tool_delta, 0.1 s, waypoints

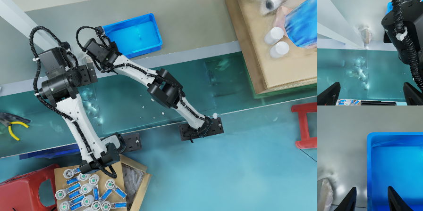R -241 988 436, -18 72 67, 96 -2 28, 47. L -291 790 245, -10 89 44, 97 0 23, 94. Camera 1082, 0 99 16, 100 0 0

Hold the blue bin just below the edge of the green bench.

R495498514500499502499
